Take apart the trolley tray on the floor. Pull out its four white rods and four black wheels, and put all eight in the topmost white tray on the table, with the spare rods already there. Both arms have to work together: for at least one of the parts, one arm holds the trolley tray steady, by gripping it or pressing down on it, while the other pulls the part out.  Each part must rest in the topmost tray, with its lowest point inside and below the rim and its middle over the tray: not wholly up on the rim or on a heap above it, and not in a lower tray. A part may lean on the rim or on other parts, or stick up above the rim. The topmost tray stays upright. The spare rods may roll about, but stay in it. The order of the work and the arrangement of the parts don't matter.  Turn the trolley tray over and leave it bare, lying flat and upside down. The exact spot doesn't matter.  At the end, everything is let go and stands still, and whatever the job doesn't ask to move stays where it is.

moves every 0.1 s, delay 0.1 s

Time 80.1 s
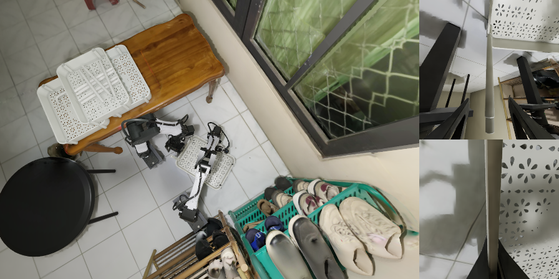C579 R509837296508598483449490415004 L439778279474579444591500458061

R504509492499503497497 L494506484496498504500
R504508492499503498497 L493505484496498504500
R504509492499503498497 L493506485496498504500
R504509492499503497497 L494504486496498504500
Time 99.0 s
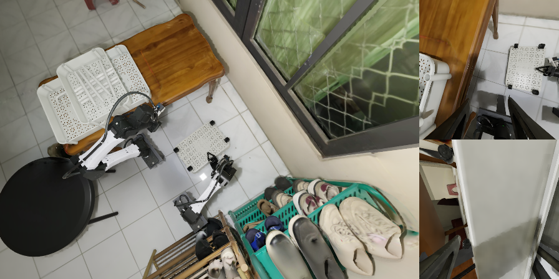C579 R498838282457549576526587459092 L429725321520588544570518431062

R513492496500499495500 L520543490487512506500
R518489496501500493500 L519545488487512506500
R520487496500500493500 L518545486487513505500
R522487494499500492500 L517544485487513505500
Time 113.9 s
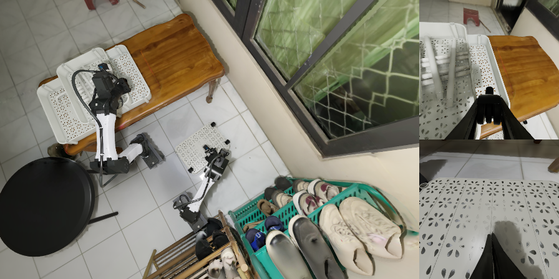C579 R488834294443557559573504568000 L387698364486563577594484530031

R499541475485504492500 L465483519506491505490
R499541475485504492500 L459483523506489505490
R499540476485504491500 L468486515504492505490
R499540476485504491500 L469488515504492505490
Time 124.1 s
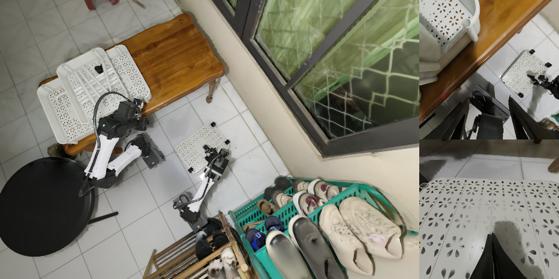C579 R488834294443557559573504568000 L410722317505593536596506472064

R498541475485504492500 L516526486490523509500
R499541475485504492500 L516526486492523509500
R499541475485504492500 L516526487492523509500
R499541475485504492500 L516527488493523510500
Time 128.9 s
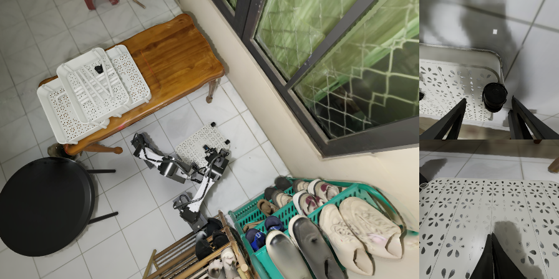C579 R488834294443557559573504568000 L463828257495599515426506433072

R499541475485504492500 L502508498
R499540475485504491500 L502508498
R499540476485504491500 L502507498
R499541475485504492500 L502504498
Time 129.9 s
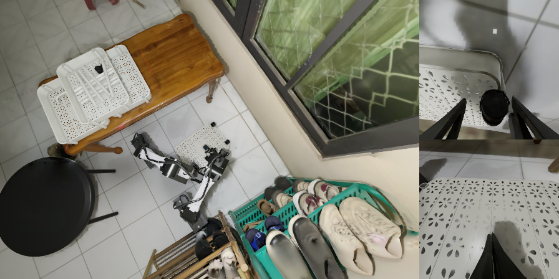C579 R488834294443557559573504568000 L463831257495599515426506433072

R499540475485504491500 L502500498
R499541475485504492500
R499541475485504492500
R499541475485504491500
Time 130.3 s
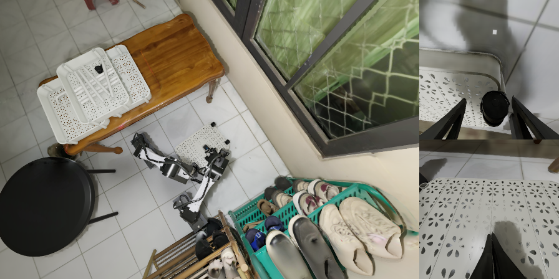C579 R488834294443557559573504568000 L464831256495599514425506434072

R499540476485504491500
R499541475485504492500 L497501498500500500486
R499541475485504492500 L495501496500500500486
R499541475485504491500 L494501496500500500460
R499540476485504491500 L494501498500500501460
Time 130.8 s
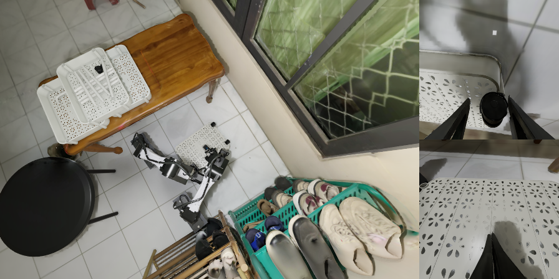C579 R488834294443557559573504568000 L464832255496599513424506435042

R499541475485504492500 L495501502501499501460
R499541475485504492500 L497500504501499500467
R499540475485504492500 L497500504501499500467
R498541475485504492500 L497500504502499500467
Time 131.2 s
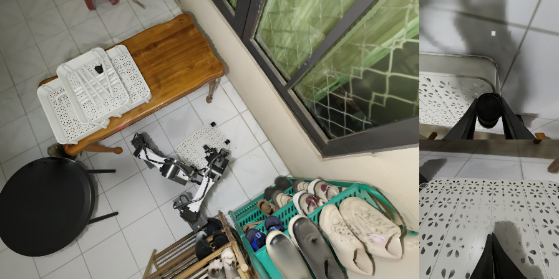C579 R488834294443557559573504568000 L463832254496599512424505435034

R499541475485504492500 L499491503
R499540475485504492500 L502481502501499499490
R499541475485504492500 L505464501
R499541475485504492500 L506448501501499497490
R499541475485504492500 L504437512501493497490
R499541475485504492500 L502437524501488498490
R499541474485504492500 L490444540502481501490
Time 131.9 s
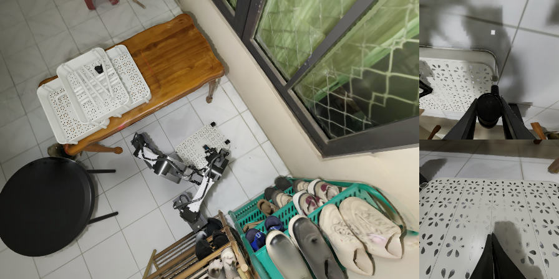C579 R488834295443557559573504568000 L462815256493599513426504433034

R499541474485504492500 L485452550502475502490
R499541474485504492500 L481457550502473502490
R499541474485504492500 L479459547501473501490
R499540475485504492500 L481460542500473499490
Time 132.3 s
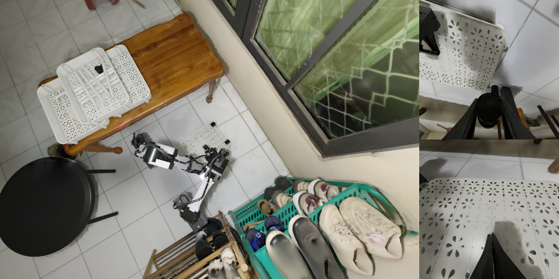C579 R488834295443557559573504568000 L456801272485598513445502416034

R499540475485504492500 L482460539500473498490
R499541474485504492500 L484461535499473497490
R499541474485504492500 L485461533499473495490
R499541474485504492500 L487461531499474493490
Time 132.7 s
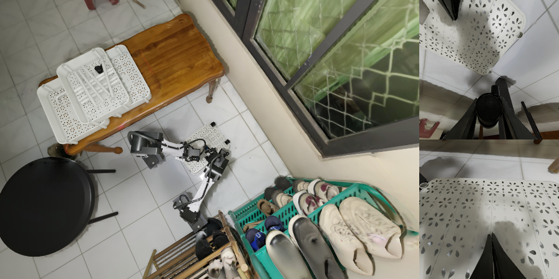C579 R488834295443557559573504568000 L451788285483598507470502404034

R499540475485504492500 L488461530499474492490
R499540475485504492500 L489461529499474491490
R499541475485504492500 L489461528500475490490
R499540475485504492500 L490461527500476488490
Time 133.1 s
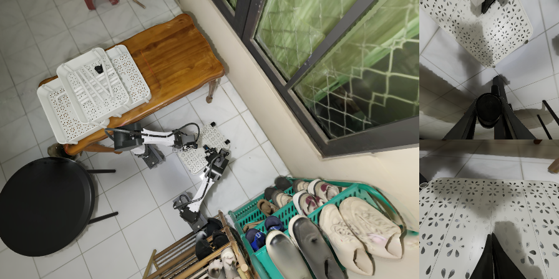C579 R488834295443557559573504568000 L448775295491600503497503400034

R499540475485504492500 L491461526501476487490
R499541475485504492500 L490461526502476487490
R499541475485504492500 L491461526503476486490
R499541474485504492500 L492459527504477484490
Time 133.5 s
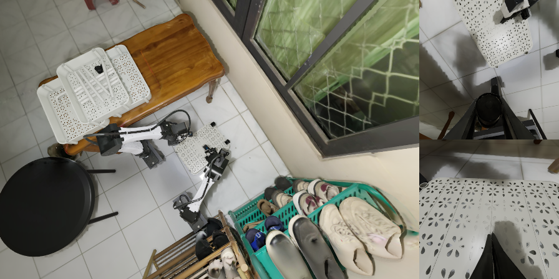C579 R488834295443557559573504568000 L444763303502600503522503402034

R499540475485504492500 L493457528505477483490
R499541474485504492500 L492457527506478483490
R499541475485504492500 L490458526506478484490
R499541475485504492500 L488459525507478484490
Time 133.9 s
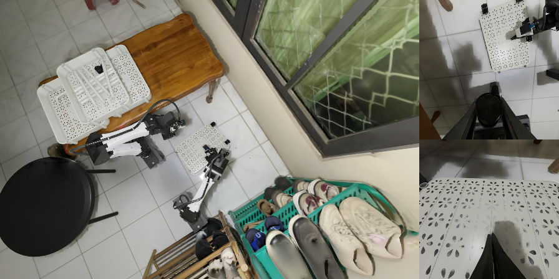C579 R488834295443557559573504568000 L440751311516598510544502410034

R499540475485504492500 L487460525508478484490
R499540474485504492500 L485460525509479485490
R499541474485504492500 L484460525510479485490
R499541474485504492500 L483461524511479485490
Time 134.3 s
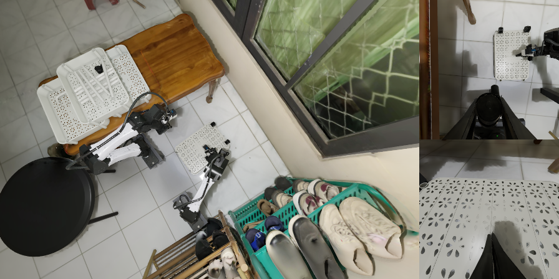C579 R488834295443557559573504568000 L435740320527593524563502422034

R499540475485504492500 L481461523511479486490
R499541474485504492500 L480461524512479486490
R499541474485504492500 L479461525512479487490
R499540474485504492500 L478461525513480488490
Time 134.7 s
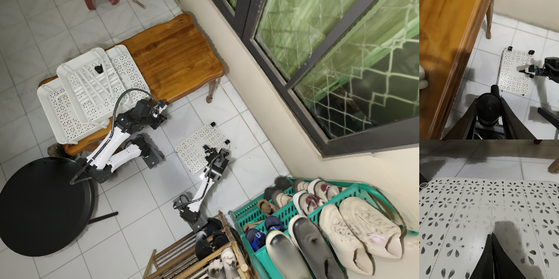C579 R488834295443557559573504568000 L429729327531586541579501438034

R499540475485504492500 L477459526515480488490
R499541475485504492500 L474459526516480489490
R499541474485504492500 L472458525516479490490
R499541474485504492500 L469458525516479491490
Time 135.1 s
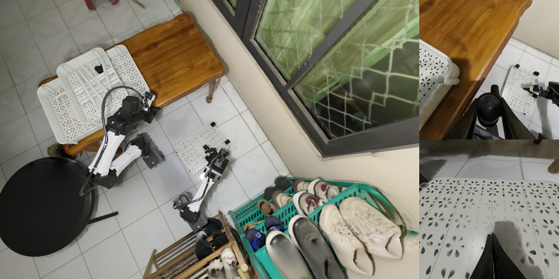C579 R488834295443557559573504568000 L421718336529574561590501456034

R499541474485504492500 L467459526516479492490
R499541474485504492500 L463460526515479494490
R499540475485504492500 L461460525515479495490
R499541474485504492500 L461464524514480496490
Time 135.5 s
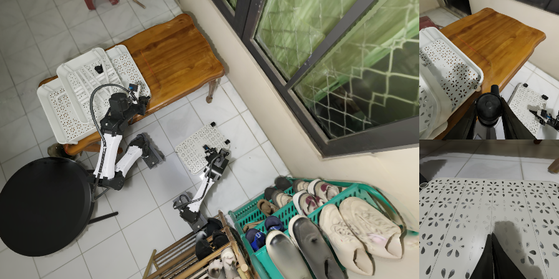C579 R488834295443557559573504568000 L410707346517561577598501478034

R499541474485504492500 L462471523511482497490
R499541475485504492500 L465476520509483498490
R499540475485504492500 L465478519508484499490
R499540474485504492500 L462478519508483500490
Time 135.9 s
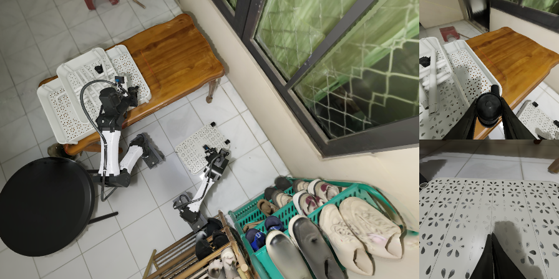C579 R488834295443557559573504568000 L399701354505553584600500494034

R499541474485504492500 L458478520508482501490
R499540475485504492500 L469483512506486501490
R499540475485504492500 L467486511505486501490
R499541474485504492500 L462487514505485502490
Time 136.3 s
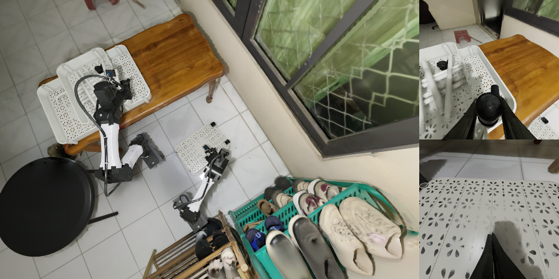C579 R488834295443557559573504568000 L390699361494551586600501507034

R499541474485504492500 L455485517506483502490
R499541474485504492500 L465487510505487502490
R499541474485504492500 L465490509504487502490
R499541474485504492500 L461490511505486503490
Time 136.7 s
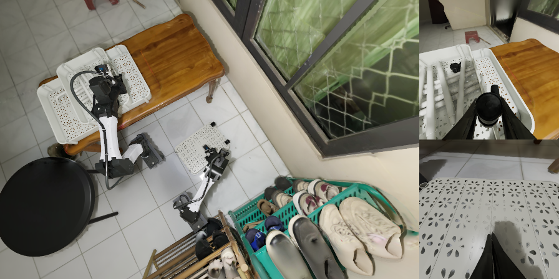C579 R488834295443557559573504568000 L380699367483549586598502518034

R499541474485504492500 L454493514504484503490
R499541474485504492500 L464494508503487502490
R499541475485504492500 L464495506503487503490
R499541474485504492500 L461495507504486503490
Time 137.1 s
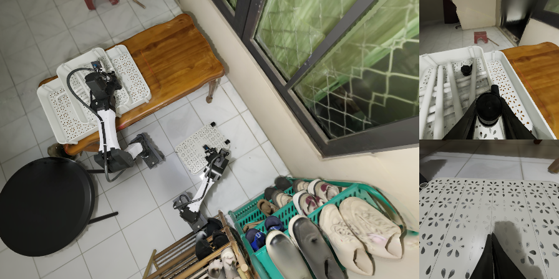C579 R488834295443557559573504568000 L369701372473547584596504529034

R499541474485504492500 L454500509503484503490
R499540475485504492500 L464500504501487502490
R499541474485504492500 L466503502502488502490
R499541474485504492500 L467501501503489503490
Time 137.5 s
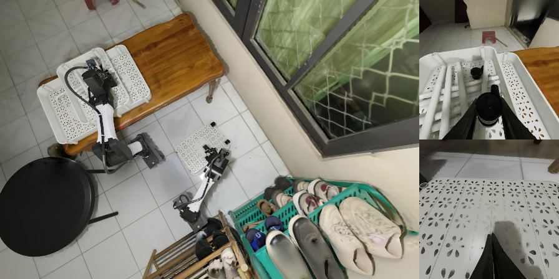C579 R488834295443557559573504568000 L359704376464547580592506538034

R499541474485504492500 L466506501502488502490
R499541475485504492500 L474510498500490501490
R499541474485504492500 L480512495500492501490
R499541474485504492500 L484513493500493501490
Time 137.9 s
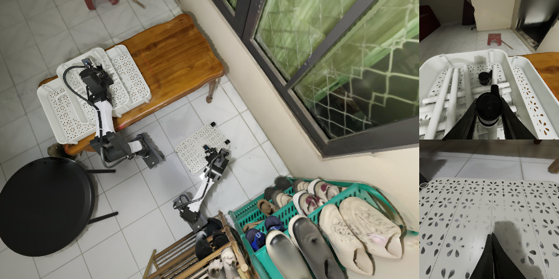C579 R488834295443557559573504568000 L352706379457544579589507544034

R499540475485504492500 L486517492499493500490
R499541475485504492500 L487518492499494500490
R499541475485504492500 L488514492499494500490
R499540474485504492500 L489513491499495500490
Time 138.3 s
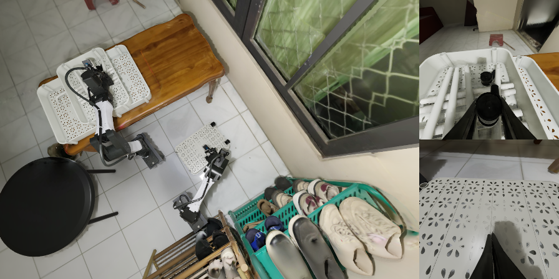C579 R488834295443557559573504568000 L351710379456544578588507546034

R499540475485504492500 L491512491499495500490
R499541474485504492500 L491514491499495500490
R499541474485504492500 L492514492499496500490
R499541475485504492500 L492511492499496499523
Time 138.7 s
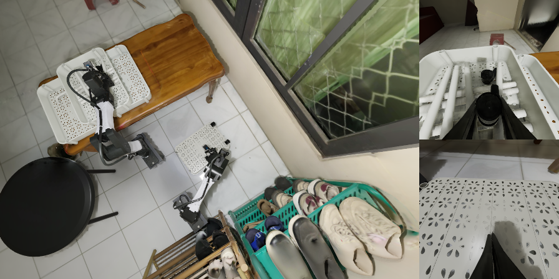C579 R488834295443557559573504568000 L350712379455543578588507546034

R499540475485504492500 L492508491499496499523
R499540475485504492500 L493505492499496500519
R499541475485504492500 L494505492499496500500
R499541474485504492500 L494505492500496500500
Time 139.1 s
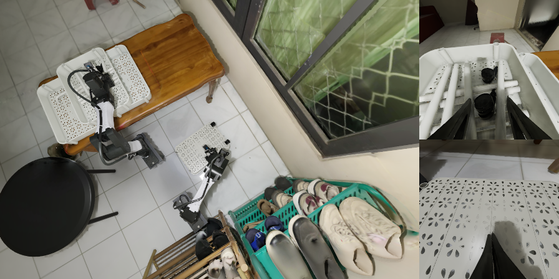C579 R488834295443557559573504568000 L350713379455544578588507547055

R499540474485504492500 L494505492500496500500
R499540475485504492500 L494505492499496500500
R499541475485504492500 L494505492499496500500
R499541475485504492500 L494504492499496500500
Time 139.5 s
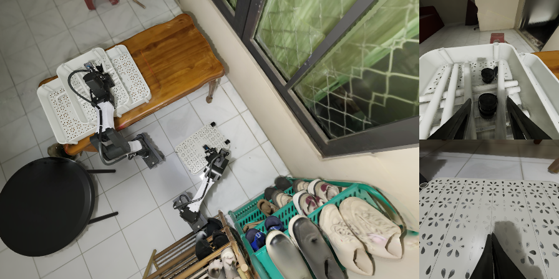C579 R488834295443557559573504568000 L350713379455544578588507547055

R499541474485504492500 L494504492499496500500
R499540474485504492500 L494504492499496500500
R499541475485504492500 L494504492499496500500
R499541474485504492500 L494504492499496500500
R499541474485504492500 L494504493499497499500
R499541474485504492500 L496502494
R499541474485504492500 L498500496
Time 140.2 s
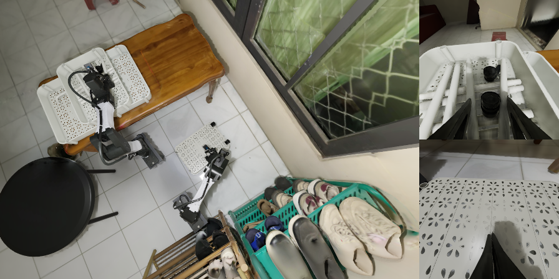C579 R488834295443557559573504568000 L349714378453545576587508549055

R499541474485504492500 L499499497
R499540475485504492500 L499499497
R499541474485504492500 L499499497
R499541474485504492500 L500499498
R499541474485504492500 L500499498
R499540475485504492500 L500499498
R499541474485504492500 L500499498
R499541474485504492500 L500499498
R499541474485504492500 L500499498
R499540475485504492500 L500499498
R499541474485504492500 L500498498
R499541474485504492500 L500497499
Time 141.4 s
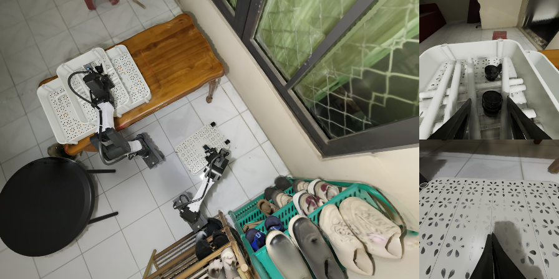C579 R488834295443557559573504568000 L348715377453545576587507549055

R499541474485504492500 L500497499
R499541474485504492500 L500498499
R499540475485504492500 L500497499
R499540474485504492500 L501497499
R499541475485504492500 L501497500
R499541474485504492500 L501497500
R499541475485504492500 L505476495502500500500
R499540475485504492500 L509455490502500498500
R499540475485504492500 L519437484507499493500
R499541474485504492500 L527424483513499490500
R499541475485504492500 L536438485513501487500
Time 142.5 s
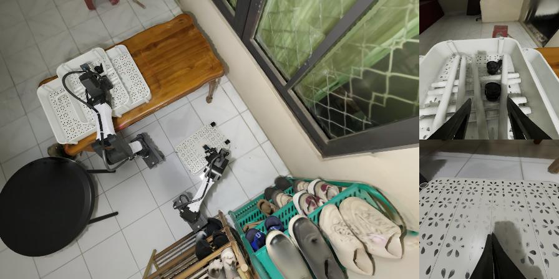C579 R488834295443557559573504568000 L352705369455552572585502552055

R499541474485504492500 L543454491511504485500
R499540474485504492500 L546470495508505484500
R499540475485504492500 L534478500507505488500
R499541475485504492500 L535480502506506490500
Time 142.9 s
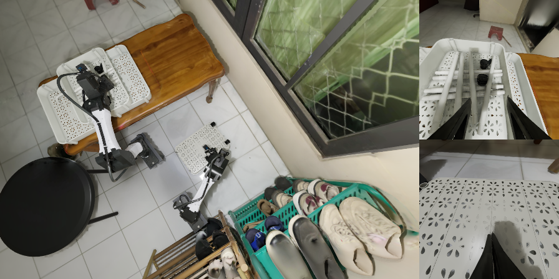C579 R488834295443557559573504568000 L364697364463554575585487551055

R499541475485504492500 L541484501503508490500
R499540475485504492500 L549486500501510489500
R499540475485504492500 L537483502503507492500
R499541474485504492500 L537484501502508493505
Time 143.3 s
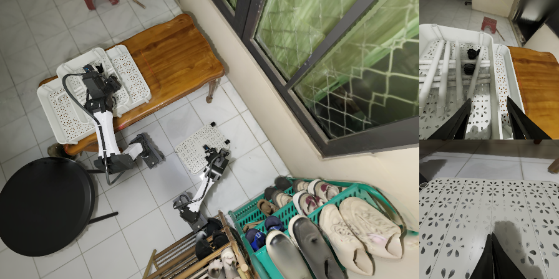C579 R488834295443557559573504568000 L375698362474560576587480546055

R499541475485504492500 L541489499500509493505
R499540475485504492500 L547491498498511492500
R499541474485504492500 L535488500500508494500
R499541475485504492500 L535489500499508495500
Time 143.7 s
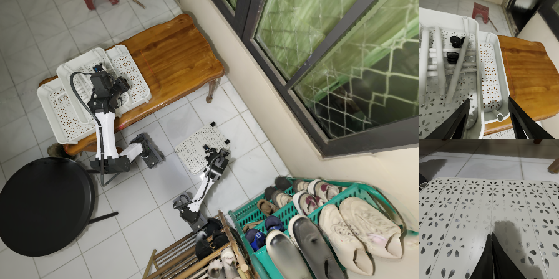C579 R488834295443557559573504568000 L387699361485566573589476539059

R499540474485504492500 L540495498497509495500
R499541474485504492500 L545499497495511495500
R499541474485504492500 L532497499497507496500
R499541474485504492500 L531497499496507497500
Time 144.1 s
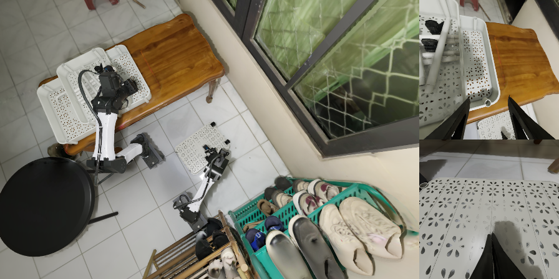C579 R488834295443557559573504568000 L399701358496572569591475532059

R499541474485504492500 L536500496494508498500
R499540475485504492500 L542503494493510499500
R499541474485504492500 L531500498496507499500
R499540475485504492500 L530500497495506500500
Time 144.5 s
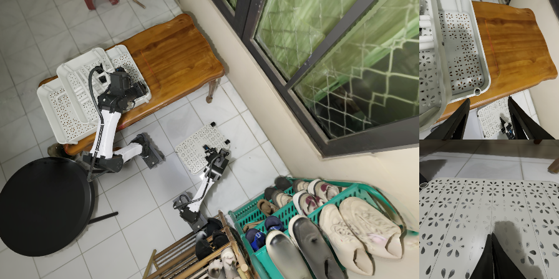C579 R488834295443557559573504568000 L410705354504579561594476525059

R499541474485504492500 L533503495494507500500
R499541474485504492500 L540507493492509501500
R499540475485504492500 L529504496495506500500
R499541474485504492500 L529505496495505501500
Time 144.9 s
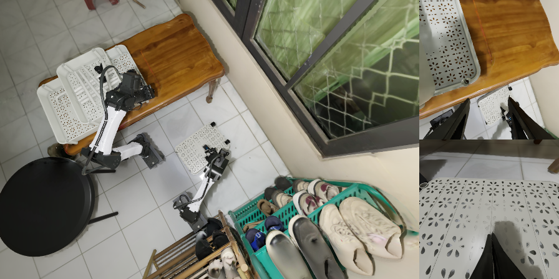C579 R488834295443557559573504568000 L420710351507585551596480519059

R499541475485504492500 L532507494494505503500
R499541474485504492500 L538512492492507504500
R499540475485504492500 L529508496495505502500
R499540475485504492500 L528509496495504503505
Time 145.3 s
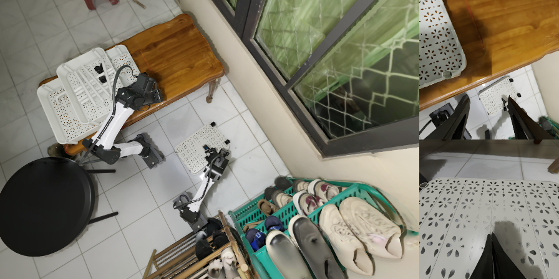C579 R488834295443557559573504568000 L430716347507591542598486514059

R499540474485504492500 L531511493494504504505
R499541474485504492500 L537517492493505505500
R499541474485504492500 L528512496495503503500
R499541474485504492500 L527512496496502503500
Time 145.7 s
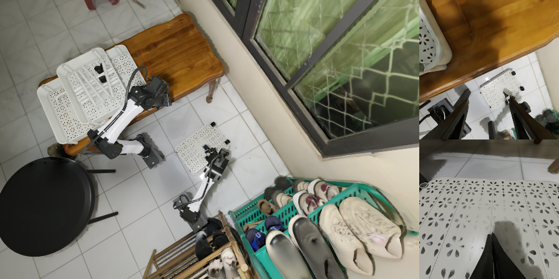C579 R488834295443557559573504568000 L438722344504595532599493510064

R499541474485504492500 L530513494496502504500
R499541474485504492500 L536519491495503506500
R499541474485504492500 L528514495496502504500
R499540475485504492500 L527515496497501504500
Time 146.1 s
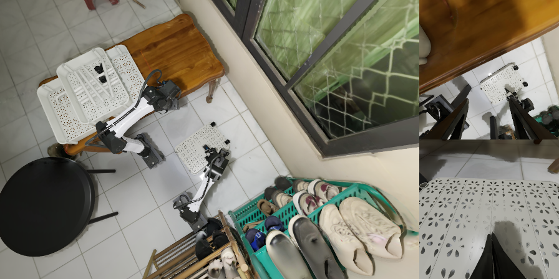C579 R488834295443557559573504568000 L446730340499597525600500507064

R499540475485504492500 L530516496497500503500
R499541474485504492500 L536522493496501504500
R499541475485504492500 L529517495497500503500
R499540474485504492500 L530517496498499502500
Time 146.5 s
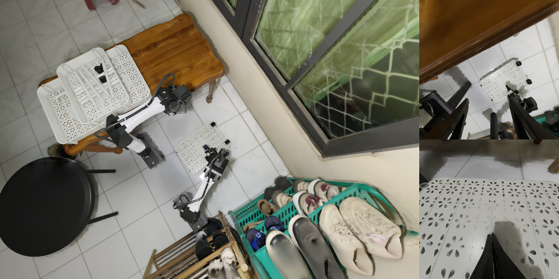C579 R488834295443557559573504568000 L453737337493598519600506506064

R499540475485504492500 L534519497498498501500
R499541474485504492500 L539526496497498501500
R499541475485504492500 L531520497
R499541474485504492500 L531520497498497499500
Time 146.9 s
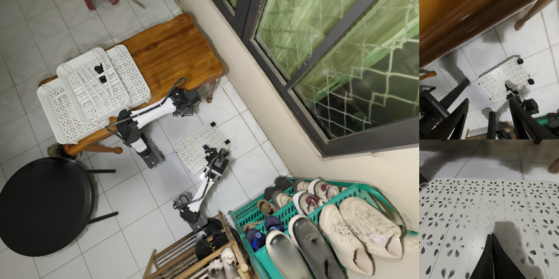C579 R488834295443557559573504568000 L460745336488598515599511508064

R499540475485504492500 L536521498498496498500
R499540475485504492500 L541529497496495498500
R499541475485504492500 L532524496496496499500
R499541474485504492500 L532524496496495498500
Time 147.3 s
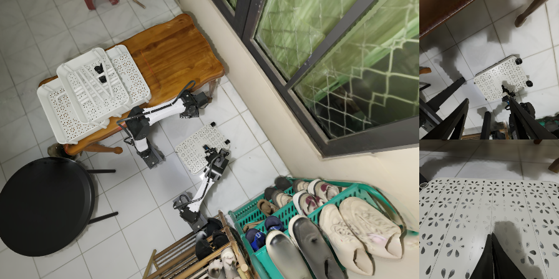C579 R488834295443557559573504568000 L468754335486598511598513513064

R499540475485504492500 L536524498497494496500
R499541474485504492500 L540531499496493496500
R499540475485504492500 L531526496496495497500
R499540474485504492500 L530527497496494497505
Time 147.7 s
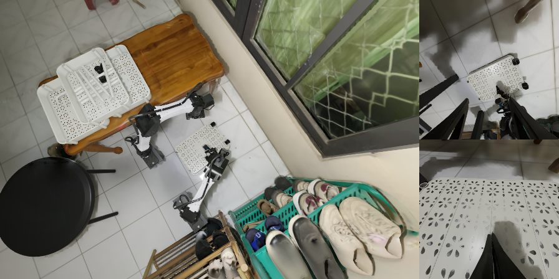C579 R488834295443557559573504568000 L475762336486599507597512519064

R499540475485504492500 L534528499496493495505
R499541474485504492500 L538534500496492495500
R499541474485504492500 L529529496496494497500
R499541474485504492500 L528529496495493496500
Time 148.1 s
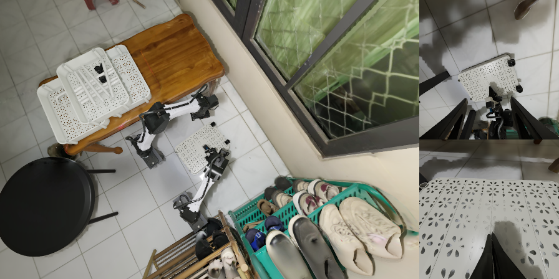C579 R488834295443557559573504568000 L483772337488599502595510528068

R499540475485504492500 L531531499496492495500
R499540475485504492500 L535537501495491494500
R499541474485504492500 L526531498495493496500
R499541474485504492500 L524532498495493496500
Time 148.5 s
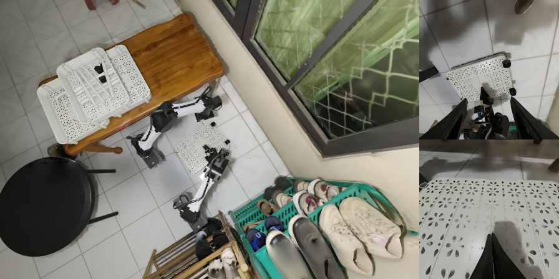C579 R488834295443557559573504568000 L489781338492600498593508535068

R499540475485504492500 L526533502495492495500
R499540474485504492500 L529539504495490494500
R499541474485504492500 L521533499495492496500
R499541474485504492500 L518534500494492496500
